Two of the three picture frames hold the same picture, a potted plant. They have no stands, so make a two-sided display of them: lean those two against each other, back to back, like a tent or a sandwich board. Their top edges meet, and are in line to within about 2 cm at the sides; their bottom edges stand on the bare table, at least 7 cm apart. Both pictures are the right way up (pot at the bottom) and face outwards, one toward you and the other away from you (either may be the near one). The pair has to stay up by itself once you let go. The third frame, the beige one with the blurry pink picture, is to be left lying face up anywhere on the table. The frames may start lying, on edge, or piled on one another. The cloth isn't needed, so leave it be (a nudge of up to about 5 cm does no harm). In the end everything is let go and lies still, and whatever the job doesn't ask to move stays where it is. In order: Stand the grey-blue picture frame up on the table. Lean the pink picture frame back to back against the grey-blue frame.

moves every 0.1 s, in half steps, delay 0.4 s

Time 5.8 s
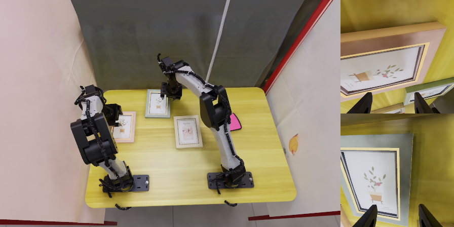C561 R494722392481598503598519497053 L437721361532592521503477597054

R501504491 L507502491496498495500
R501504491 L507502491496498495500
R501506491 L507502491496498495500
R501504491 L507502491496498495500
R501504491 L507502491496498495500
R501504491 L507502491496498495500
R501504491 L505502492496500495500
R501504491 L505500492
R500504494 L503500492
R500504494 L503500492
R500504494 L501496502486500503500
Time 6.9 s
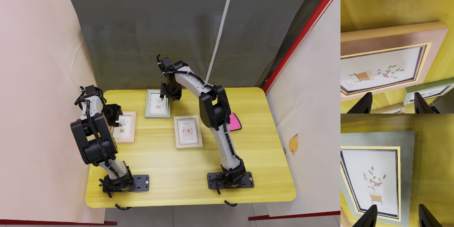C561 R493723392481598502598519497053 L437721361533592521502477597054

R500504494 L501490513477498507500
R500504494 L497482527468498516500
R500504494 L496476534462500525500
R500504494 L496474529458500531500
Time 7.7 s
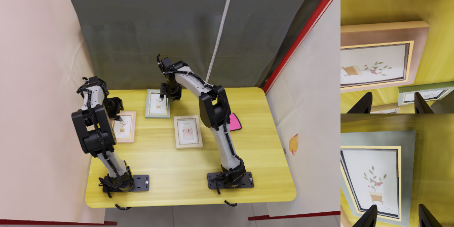C561 R493723392480598502598520496053 L438719368530595511502488599054

R502504495 L489506493461500538500
R502504495 L487510482469500531500
R502504495 L486510480477500524500
R502504495 L487508482485502516500
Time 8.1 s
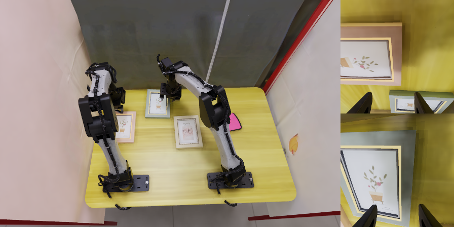C561 R493723392480598502598520496053 L438716376516599495502505600054

R502504495 L488510485489502515500
R502504495 L492514486490504512500
R501504497 L492520486490504512500
L494526485489504511500
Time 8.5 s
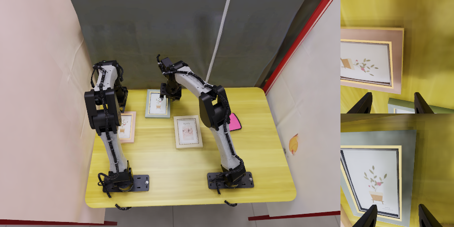C561 R493723392480598502598520496053 L438719376507599484501516599053

L494524489491504510500
L493518494493504511500
L494514496493504511500
L493510494493506511500
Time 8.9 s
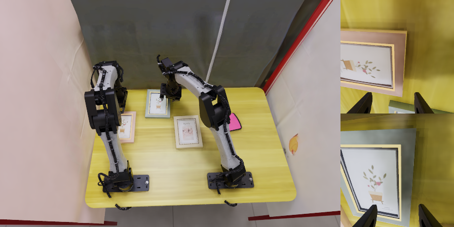C561 R493723391480598501598520496053 L438719376505598483500517599053

L493510494493506511500
L493510494493506511500
L495510493493506511500
L495510493493506509500
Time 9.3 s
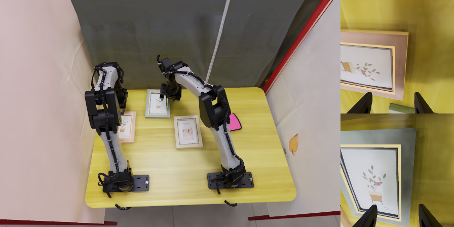C561 R493724391480598501598520496053 L438721375505598482499518598053

L495510493493506509500
L495510493493506509500
L495510493493506509500
L495508493493506509500
L495508493495504508500
L496502495496504506500
L496500495498502505500
L496500495
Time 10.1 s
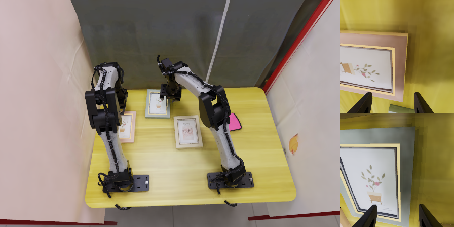C561 R493724391481598501598519496053 L437722375504598481500519598053

L498500494
L498500494
L499500496
L497498497
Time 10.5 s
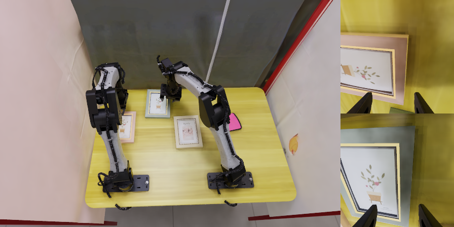C561 R493724391481598501598519496053 L437722375502598480500520598053

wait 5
R503516501 L498514494
R505528502500498500500 L497526493
R506536504500496500500 L497534493499502503500
R507540506 L497528499
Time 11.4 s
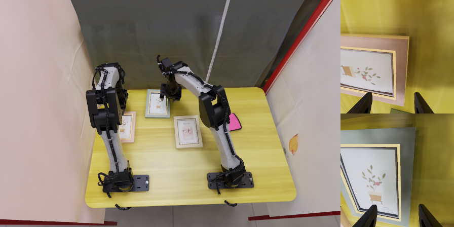C561 R493724391481598501598519496053 L437722375501598480500520598053

R505540507 L498526505
R504536509 L498524505
R502534510 L498526505
R501532513503496503500 L500524504
